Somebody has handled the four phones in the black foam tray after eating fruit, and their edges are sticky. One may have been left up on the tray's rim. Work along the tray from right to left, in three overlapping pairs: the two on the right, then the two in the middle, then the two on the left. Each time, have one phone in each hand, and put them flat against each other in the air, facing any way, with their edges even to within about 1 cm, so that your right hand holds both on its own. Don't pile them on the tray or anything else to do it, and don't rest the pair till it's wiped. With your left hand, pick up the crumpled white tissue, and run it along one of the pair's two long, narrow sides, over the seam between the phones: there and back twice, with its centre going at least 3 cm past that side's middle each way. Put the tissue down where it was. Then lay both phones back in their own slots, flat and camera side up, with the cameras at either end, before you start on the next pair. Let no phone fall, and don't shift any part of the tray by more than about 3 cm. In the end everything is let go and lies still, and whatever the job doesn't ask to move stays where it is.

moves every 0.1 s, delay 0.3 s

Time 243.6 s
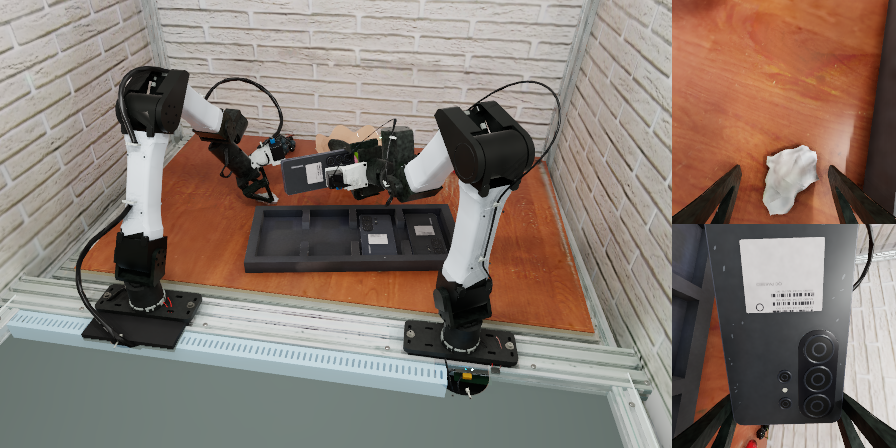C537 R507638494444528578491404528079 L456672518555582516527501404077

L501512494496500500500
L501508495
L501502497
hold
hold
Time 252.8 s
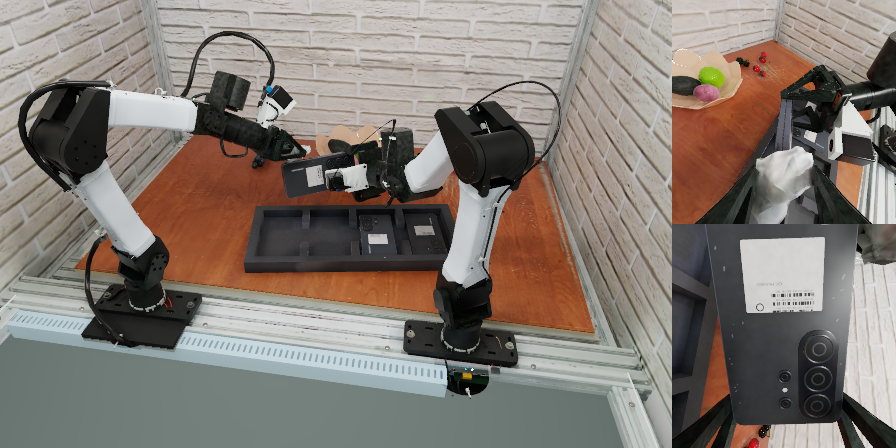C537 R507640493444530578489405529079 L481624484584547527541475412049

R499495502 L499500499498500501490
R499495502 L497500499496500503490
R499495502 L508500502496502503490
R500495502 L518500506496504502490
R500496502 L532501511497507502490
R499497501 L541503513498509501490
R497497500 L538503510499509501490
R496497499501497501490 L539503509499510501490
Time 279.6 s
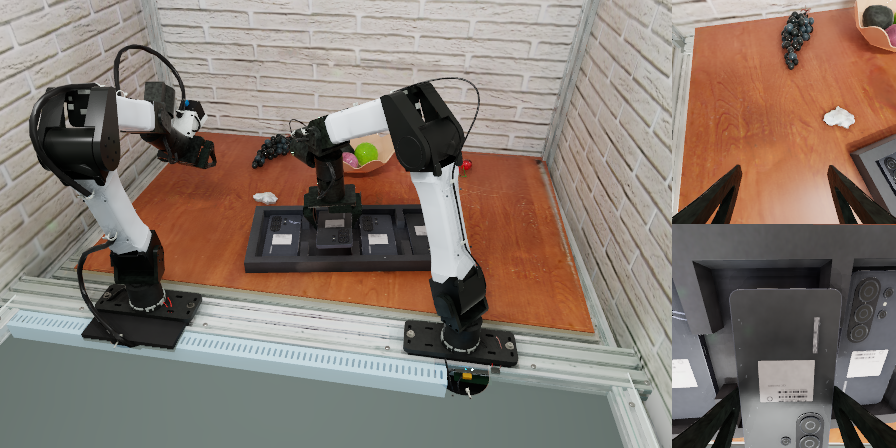C537 R500665468505599510600494501078 L417643507524572565594499466077

R496494502502499502490
R497496502
R498499502
hold
hold
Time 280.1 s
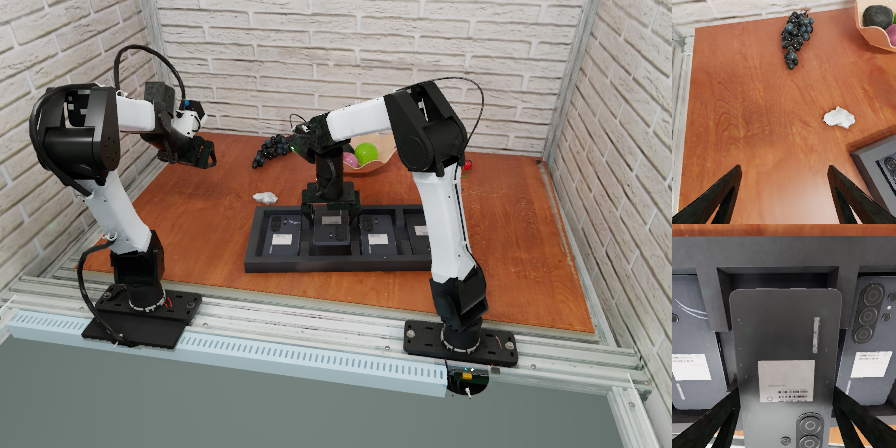C537 R498663468501599511600499502078 L417643507524572565594499466077

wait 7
R499508499
R498515499499500499490
R499520499
R502525498498501497490
R505528498496501496490
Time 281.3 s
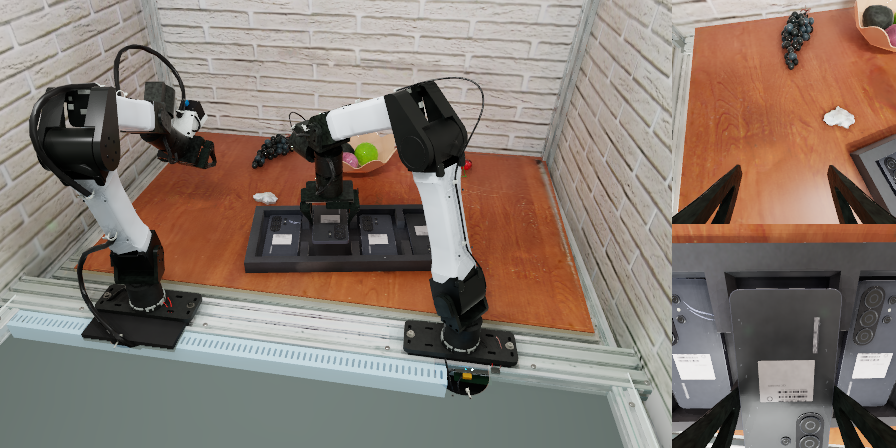C537 R497662469500599513600500502078 L417643507524572565594499466077

R507530499496501496490
R507526502496501496490
R507522506496501496490
R506520507497501497490
R505516510497501497490
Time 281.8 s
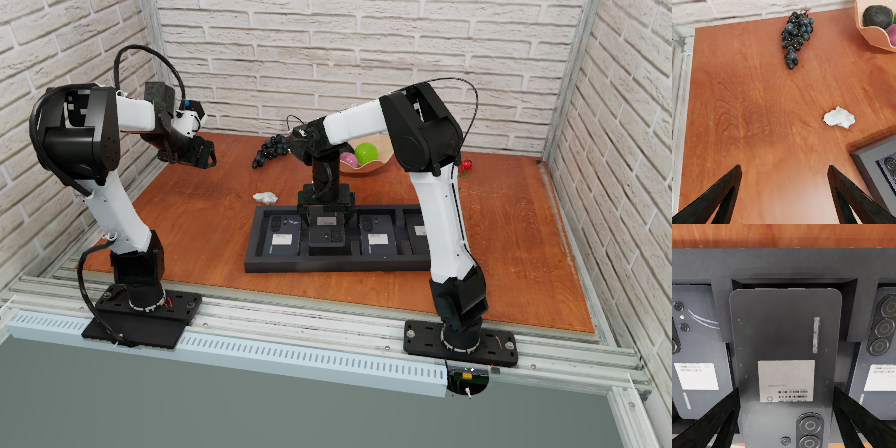C537 R495666470499599514600500503078 L417643507524572565594499466077

R503513509499501498490
R502513508500501498490
R501514505502501499490
R499516506503501499490
R500517506504501499490
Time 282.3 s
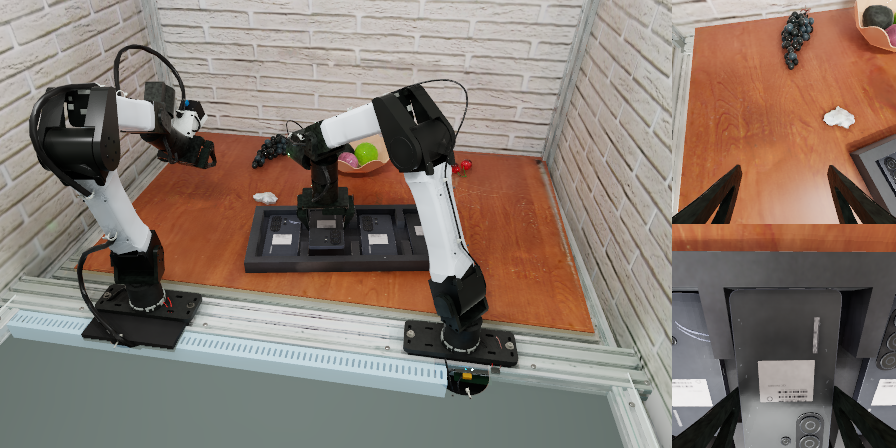C537 R495669472501599512600499503078 L417643507524572565594499466077

R500518507506501499490
R501518506507501499490
R502515505508501499490
R502512504508501499490
R502508502507502500490
R503505501507502500490
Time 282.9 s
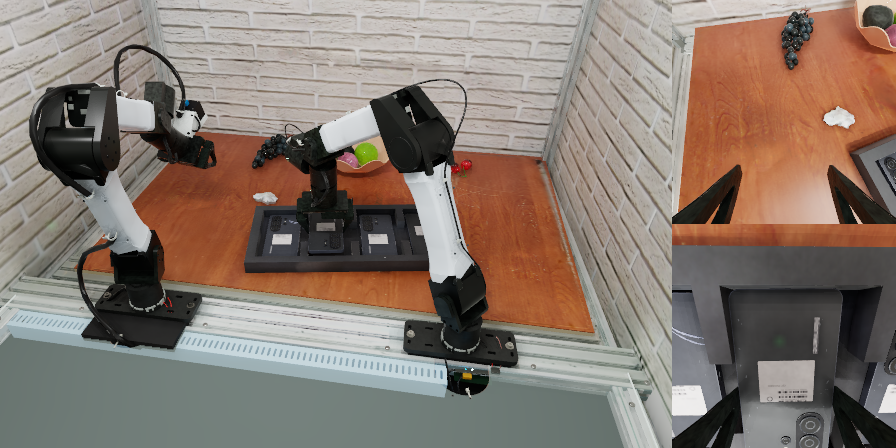C537 R495672472501599516600498503079 L417643507524572565594499466077

R503504499506502500490
R503503499504502500490
R503502499503502500490
R503502499
R503502499
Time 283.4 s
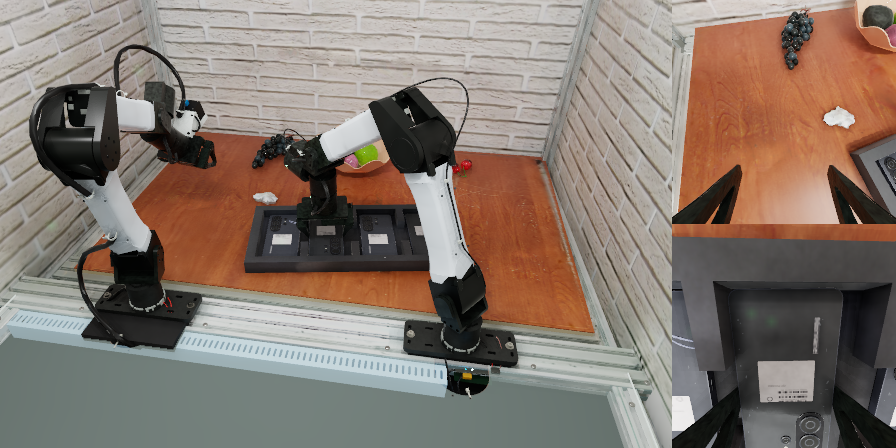C537 R495674472502598522600497503078 L417643507524572565594499466077

R503501499
R503501499
R503501499
R503501499
R503501499
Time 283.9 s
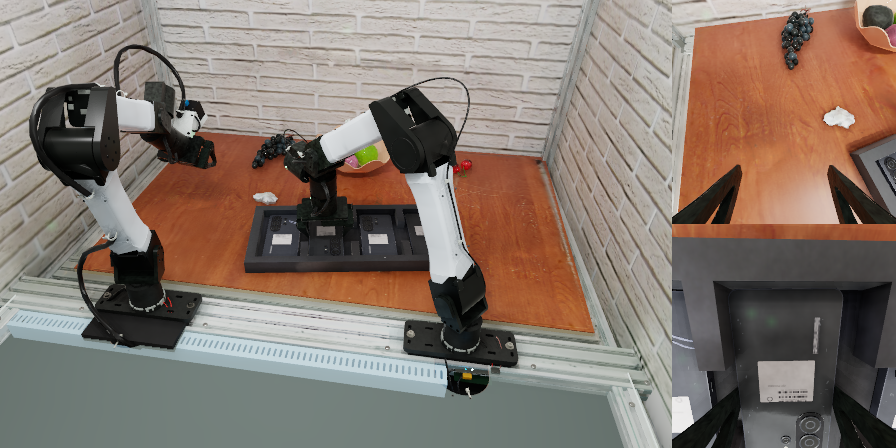C537 R495674472501597523600498503078 L417643507524572565594499466077

R503501499
R503501499
R502502499
R502502500
R502501500
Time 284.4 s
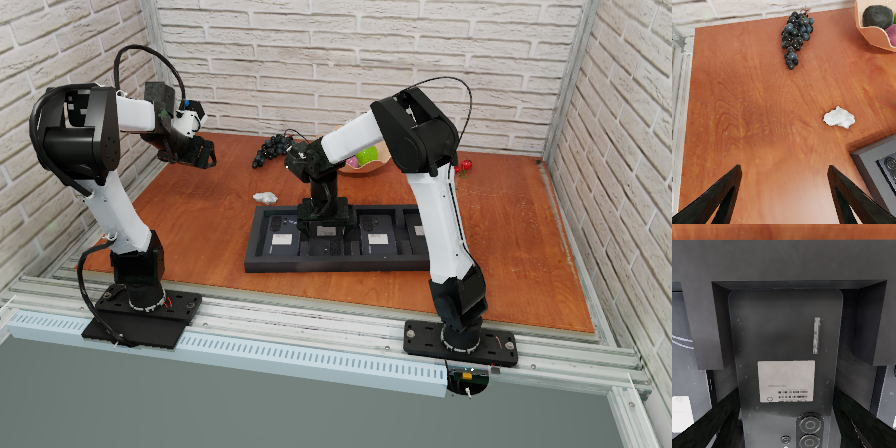C537 R495674472501597524600498502078 L417643507524572565594499466077

R502501499
R502501499
R502502499
R502501499
R502501499
R502501500
R502501499
R502501499
R502501500
R502502499
R502501500
R502501499499500499515
R502501500499500499515
R502501500499500499514
R498502499
R498501499
R498501499
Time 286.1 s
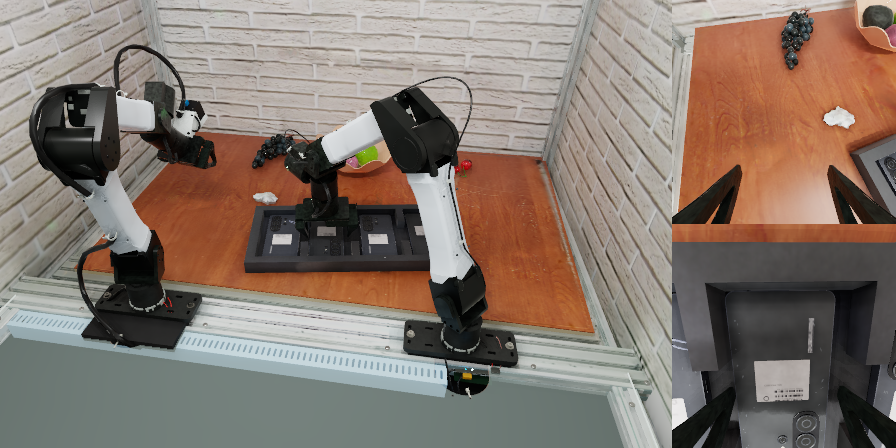C537 R496674472503597525600497501092 L417643507524572565594499466077

R499499498
R499497497
R501490495497499499500
R503483493496499499500
R505467492496499498500
R506454492497499499500
R515438493499498501500
R525430493500497502500
R534427496502499505500
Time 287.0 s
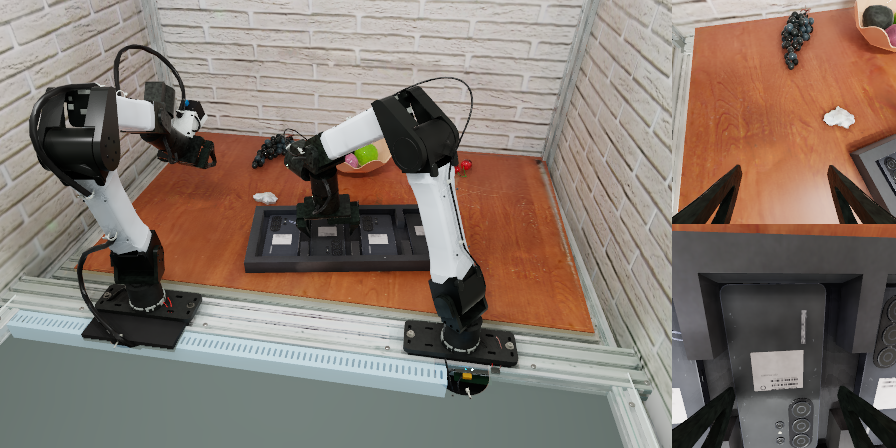C537 R498669470507598520600493502092 L417643507524572565594499466077

R538427498503501506500
R525451497502500506500
R510474496500498504500
R498494495498497503500
R493500496497497503500
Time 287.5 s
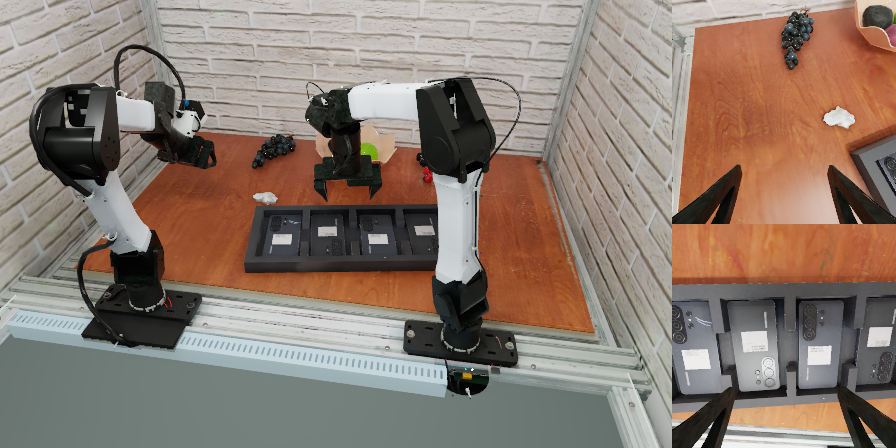C537 R511642471504597526600497499092 L417643507524572565594499466077

R492499499499498503500
R492499500499498503500
R493498501500499503500
R493498501
R495499501
